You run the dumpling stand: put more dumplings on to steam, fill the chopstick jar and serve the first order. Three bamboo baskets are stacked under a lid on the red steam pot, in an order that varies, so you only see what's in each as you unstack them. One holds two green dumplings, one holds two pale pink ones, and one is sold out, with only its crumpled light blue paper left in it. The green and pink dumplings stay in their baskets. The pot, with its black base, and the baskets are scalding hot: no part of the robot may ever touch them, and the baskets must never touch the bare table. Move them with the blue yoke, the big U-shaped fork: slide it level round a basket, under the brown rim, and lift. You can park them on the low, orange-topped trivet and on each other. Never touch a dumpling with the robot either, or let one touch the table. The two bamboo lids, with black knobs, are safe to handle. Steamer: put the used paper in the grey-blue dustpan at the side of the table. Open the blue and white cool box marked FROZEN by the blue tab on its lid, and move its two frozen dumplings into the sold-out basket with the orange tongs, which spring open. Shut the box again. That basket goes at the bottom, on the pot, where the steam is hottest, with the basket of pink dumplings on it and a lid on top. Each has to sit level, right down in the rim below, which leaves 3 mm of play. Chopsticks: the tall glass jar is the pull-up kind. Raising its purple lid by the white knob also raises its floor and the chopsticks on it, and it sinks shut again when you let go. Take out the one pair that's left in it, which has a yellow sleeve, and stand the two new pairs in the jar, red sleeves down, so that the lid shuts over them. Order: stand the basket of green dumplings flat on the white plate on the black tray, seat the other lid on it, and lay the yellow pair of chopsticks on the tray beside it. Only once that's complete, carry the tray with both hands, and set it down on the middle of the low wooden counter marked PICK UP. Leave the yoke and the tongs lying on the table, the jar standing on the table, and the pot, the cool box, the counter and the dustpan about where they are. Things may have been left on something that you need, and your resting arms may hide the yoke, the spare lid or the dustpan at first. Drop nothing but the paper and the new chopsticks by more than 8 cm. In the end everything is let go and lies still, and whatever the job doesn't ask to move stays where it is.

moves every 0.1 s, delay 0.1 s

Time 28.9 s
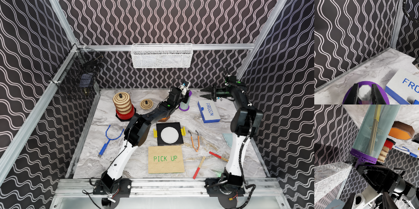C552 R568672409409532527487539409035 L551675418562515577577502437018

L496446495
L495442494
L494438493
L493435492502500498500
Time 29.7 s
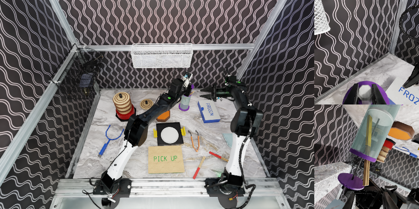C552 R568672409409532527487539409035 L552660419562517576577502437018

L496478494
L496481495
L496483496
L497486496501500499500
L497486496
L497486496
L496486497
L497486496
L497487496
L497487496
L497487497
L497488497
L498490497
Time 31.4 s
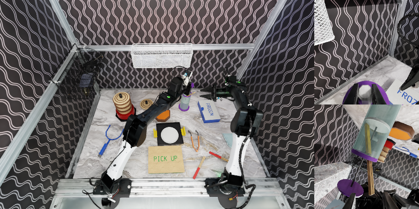C552 R568672409409532527487539409035 L551655418562516577577502437018

L501503501
L501503501
L501503501
L501503501
L501503501
L501503501
L501502501
L500502501
L500502501
L501502501
L501502500
L501502500
L500502501
R492503501501501500500 L500502501
R484505502503501500500 L500502501
R477498503506502500500 L501502500
R472477506512502498500 L501502500
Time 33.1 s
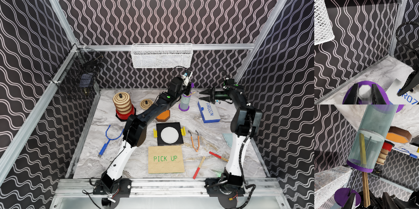C552 R567680408409532526485534407035 L551656418562516577577502437018

R479462507515501498500
R484462509514501499500 L500502501
R487473509509502499500
R490482505505502500500
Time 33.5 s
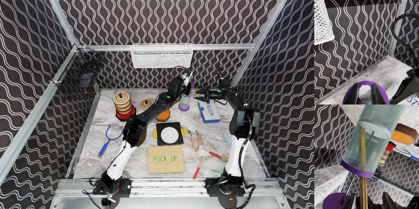C552 R559678410409531528486541410035 L551656418562516577577502437018

R491484504504502499500
R488482503505501500500
R487480504506501500500
R490481502505501500500
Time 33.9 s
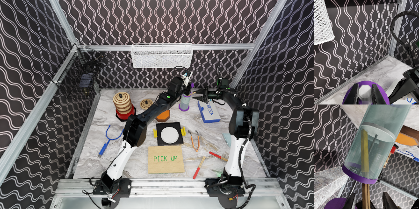C552 R557679411410531529485541410035 L551656418562516577577502437018

R495481502505500500500
R498482502504500500500
R500485501503500500500
R500487502
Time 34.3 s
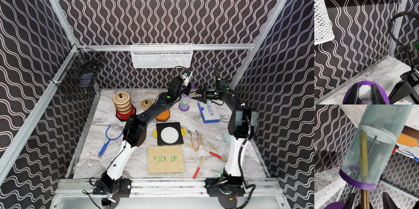C552 R555680411409531529485540410035 L551656418562516577577502437018

R500487502
R499487501
R499487501503500500471
R499487501503500500472
R499487501503500500487
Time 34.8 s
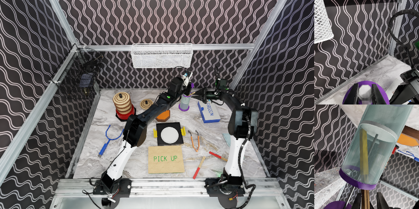C552 R555680412409531529485541410013 L552656418563516576577502436018

R499489499
R499490499
R500490499
R500490499
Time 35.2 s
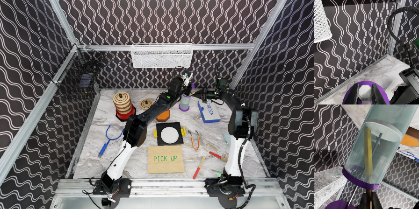C552 R556679412410531530485542410006 L552656418563516576577502436018

R500491499
R500491499
R499492500
R499492500
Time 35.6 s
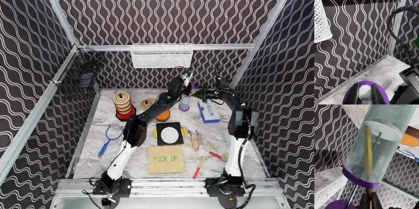C552 R556679412410531530485541410006 L552656418563516576577502436018

R500492500
R500493500
R499495500
R499498500
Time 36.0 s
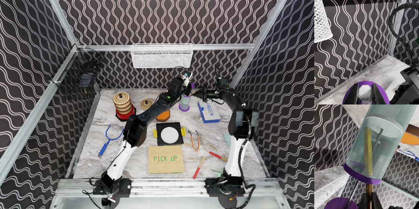C552 R556677412410531530484542410006 L552656418563516576577502436018

hold
hold
hold
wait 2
R500502500
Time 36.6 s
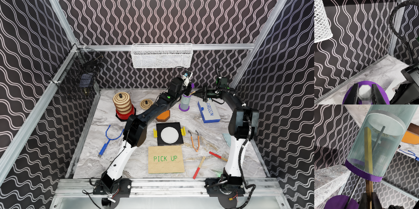C552 R556676412410530530484542411006 L552656418563516576577502436018

R500502500
R500503500
R500503500
R500503500
R500503500
R500503500
R500503500
R500503500
R500503500
R500503500
R504485493501500500500
R509468486502499500500
R512458479
R512449473
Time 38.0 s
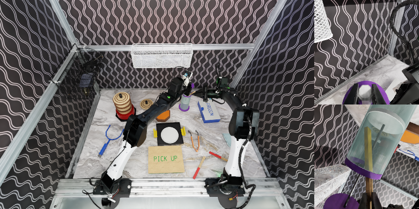C552 R556675411409530530485543411006 L552656418563516576577502436018

R514447472
R515452472
R516460475502499499500
R516467477504498497500
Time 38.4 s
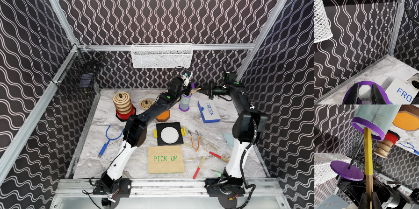C552 R560660404409529530486546412006 L552656418563516576577502436018

R514479479509495494500
R512488480514492491500
R509500479516489489500
R506509479517488488500
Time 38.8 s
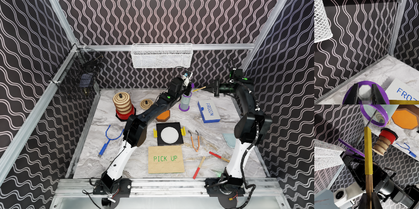C552 R564652400410531529493557418006 L552656418563516576577502436018

R505519479517488487500
R504525479517488487500
R503528477517488486500
R502525474519488485500
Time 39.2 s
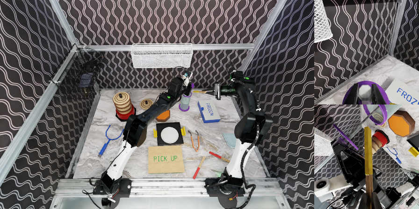C552 R564655394409534524508571431006 L552656418563516576577502436018

R499520471522487484500
R497517470524487484500
R494518470525486485500
R493521472525485485500
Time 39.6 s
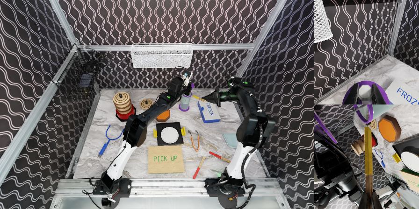C552 R564662386410539521524581447006 L552656418563516576577502436018

R489524473525484486500
R487526474525484486500
R486527474524484486500
R486527475525484486500
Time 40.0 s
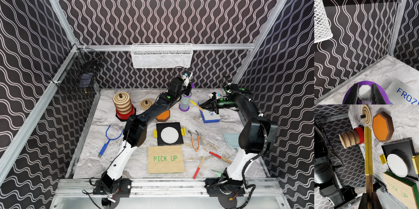C552 R559669376412544516538587470006 L552656418563516576577502436018

R486527477525484486500
R485528477525484487500
R485528480525483487500
R484528481525483487500
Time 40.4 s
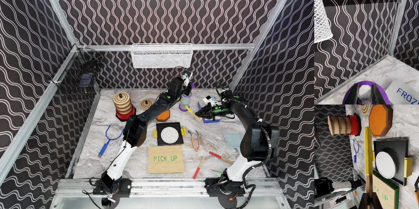C552 R553676367414549512549587497006 L552656418563516576577502436018

R484528483524483488500
R484529483524483488500
R484529486524483489500
R484528488524483489500
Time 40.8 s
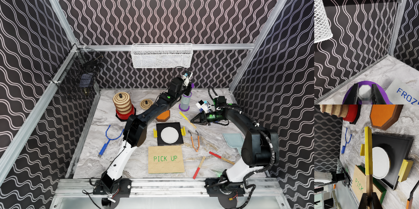C552 R547684360416553507553581525006 L552656418563516576577502436018

R484527491524483489500
R484526493524483489500
R485526496523483490500
R486526498523483490500
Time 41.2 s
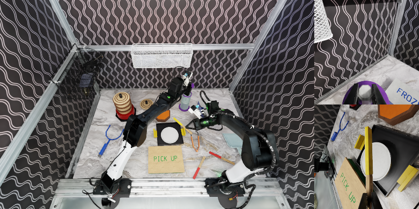C552 R540692355419558504551569551006 L552656418563516576577502436018

R486525501523483490500
R486527503522482490500
R487528506520482490500
R488530509519482490500
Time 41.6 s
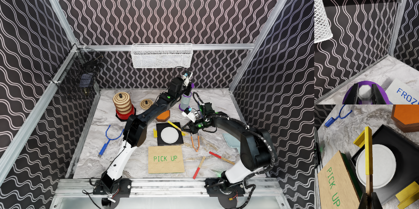C552 R534697354421561502543552574006 L552656418563516576577502436018

R489527513519481490500
R489521518521481491500
R490516525522480491500
R491514527521480491500
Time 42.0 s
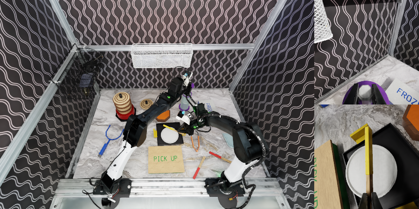C552 R529704356425566498529535589006 L552656418563516576577502436018

R493514530520479491500
R495514528518479491500
R500514518511485492500
R502513513508487492500
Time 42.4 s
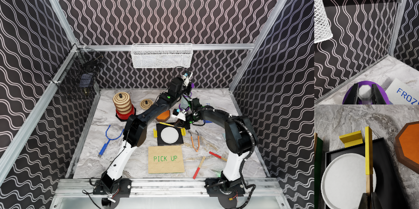C552 R525705367427569499511513599006 L552656418563516576577502436018

R504513510505489492500
R503512513505490492500
R504512508502493493500
R506513501499496494500
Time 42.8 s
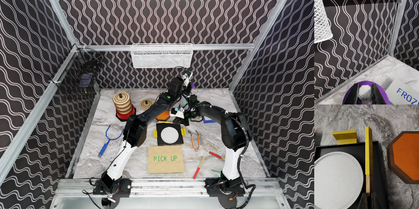C552 R524705372429571498500502600006 L551656418562516577577502437018

R507513497497499494500
R506512498496500495500
R506512498496501495500
R506512499496501495500
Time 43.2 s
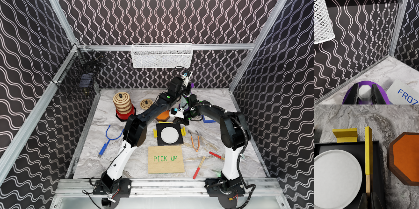C552 R524705372430571497497501600006 L551656418562516577578501437018

R505510499497501496500
R503506499498501497500
R502502499
R500500500
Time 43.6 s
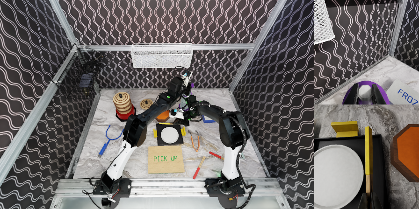C552 R525708371433574496498504600006 L551656418562516577578502437018

hold
hold
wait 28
R496508504501497498500
R491517509503496495500
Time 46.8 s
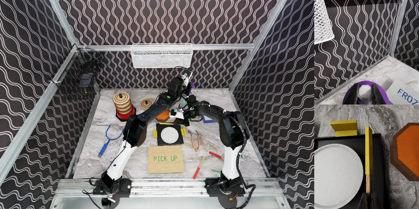C552 R525708372433574496498504600006 L551656418562516577577502437018

R489522509503495494500
R490523506503495493500
R495521502503496495500
R500519502503498496500
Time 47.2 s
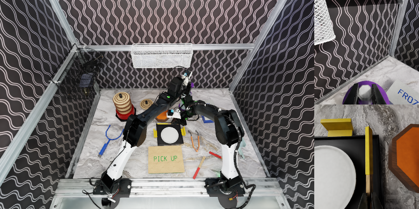C552 R521712374435576495495502600006 L551656418562515577578501437018

R503513501502499497500
R505509498
R505510496
R505510496
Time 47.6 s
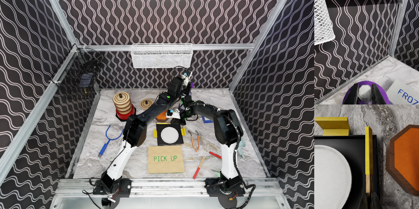C552 R521713375435576497494499600006 L551656418562515577578502437018

R505510496
R505510496
R505518494498500497500
R506526493497500497500
R505529493497500497500
R505529494498500497500
R503517497
R503508499501500498500
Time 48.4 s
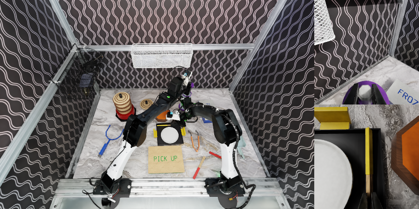C552 R521717374436577496494501600006 L551656418562515577578502437018

R503508499501500498516
R503508499500500498516
R503508497499500498511
R504508497
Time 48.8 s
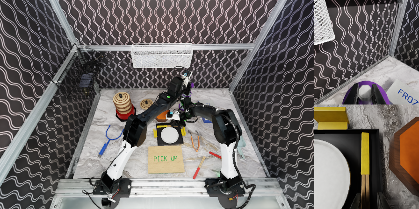C552 R521717375436576497494499600021 L551656418562515577578502437018

R504508497
R503509496
R506492497500499499500
R509476499501499499500
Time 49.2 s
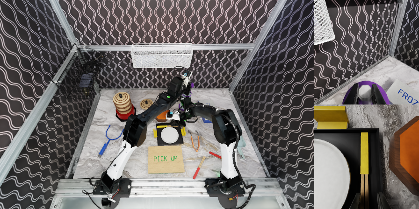C552 R521717375436577497494499600022 L551656418562515577578502437018

R507475499
R505475502
R503477504504500501500
R502480504504500501500
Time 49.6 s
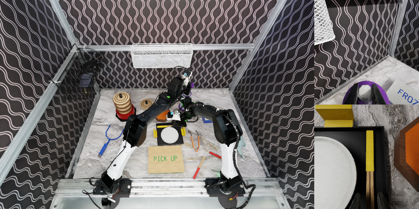C552 R522717373437578494492502600022 L551656418562515577578502437018

R502480505504501502500
R502480505504501502500
R501482505504501502500
R500489504
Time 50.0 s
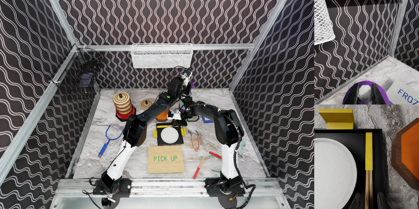C552 R523713374437577496493500600022 L551656418562515577578502437018

R499497502
hold
R500502499
R500502499
R500502499
R500502499
R500502499
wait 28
R505497492
R510494484
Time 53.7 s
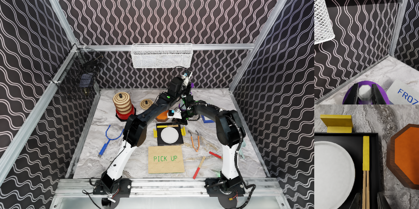C552 R523711374436577497493498600022 L551656418562516577578502437018

R517488474
R520476470
R518471475505499501500
R516475477501505499500
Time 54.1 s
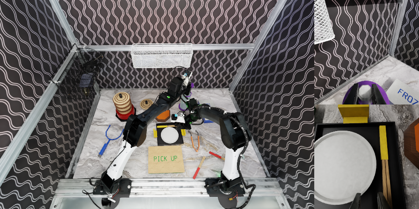C552 R529711365437578495494502600022 L551656418562516577578502437018

R515482477496512497500
R516488475491518495500
R516489478490522493500
R517490483490524492500
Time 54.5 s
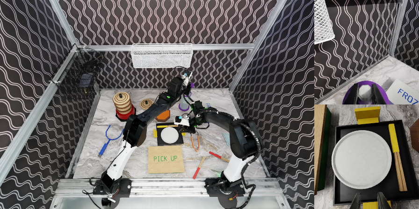C552 R533707357437578497504506600022 L551656418562516577578502437018

R517492483489525491500
R517494483489526491512
R517496482488527490512
R518497481488527490507
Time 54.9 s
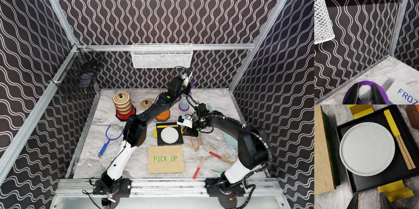C552 R538704351442581503527516595030 L551656418562516577578502437018

R517497480487526490500
R517498480487526490500
R517499481487526490500
R517500480488526490500
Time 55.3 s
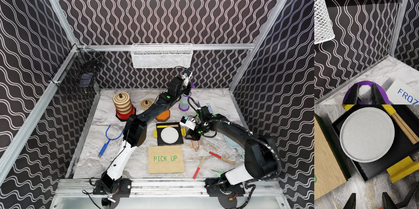C552 R542704345448585505550525583034 L551656418562516577578502437018

R517500480488526490500
R517500480488526490500
R517500481488527490500
R517500481488527489500
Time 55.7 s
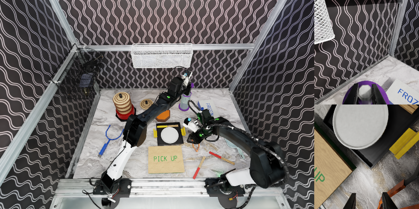C552 R546704339455589505569531565034 L551656418562516577578502437018

R517501481488526489500
R518501482488526489500
R518501481488526489500
R518501481488526489500
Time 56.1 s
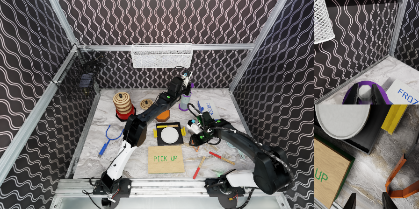C552 R549704334463593503584533543034 L551656418562516577578502437018

R518501480488526490500
R518501481488526489500
R518501480488526489500
R518501481488525489500
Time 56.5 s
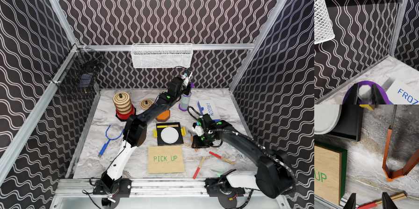C552 R553704329469595499594531517034 L551656418562516577578502437018

R518501481489525489500
R518501480489525489500
R518500480488525489500
R518499480488525488500
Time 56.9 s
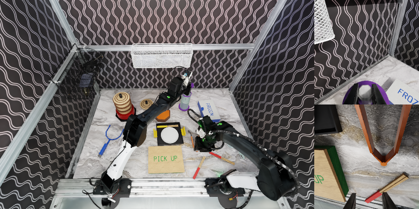C552 R556705324474596493596526490034 L551656418562516577578502437018

R518499480488525488500
R519499480488525488500
R519499480488525488500
R519499480488523488500
